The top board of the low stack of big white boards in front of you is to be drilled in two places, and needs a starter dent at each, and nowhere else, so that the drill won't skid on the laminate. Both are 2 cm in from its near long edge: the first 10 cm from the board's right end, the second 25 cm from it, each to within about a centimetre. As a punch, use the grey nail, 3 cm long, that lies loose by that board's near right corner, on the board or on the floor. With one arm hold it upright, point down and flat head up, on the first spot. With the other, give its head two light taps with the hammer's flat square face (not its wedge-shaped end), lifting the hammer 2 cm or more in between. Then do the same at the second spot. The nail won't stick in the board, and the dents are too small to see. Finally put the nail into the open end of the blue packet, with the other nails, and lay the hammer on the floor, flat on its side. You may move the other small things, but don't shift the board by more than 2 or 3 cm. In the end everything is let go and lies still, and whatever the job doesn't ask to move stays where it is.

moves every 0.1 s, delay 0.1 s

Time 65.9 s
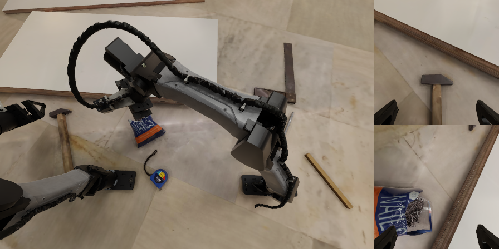C571 R446606303439580500455465582093 L354607298470570565591500542093

R500504500 L502502500
R500504500 L502502500
R500504500 L501502499
R500504500 L501502500
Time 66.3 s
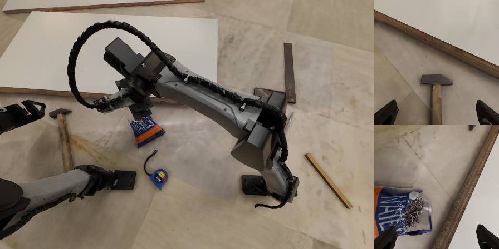C571 R446606303439580500455465582093 L354607298470570565591500542093

R500504501 L501502500
R500504500 L502502500
R500504500 L501502500
R500504500 L501502499
R500504500 L501502499
R500504500 L502502500
done
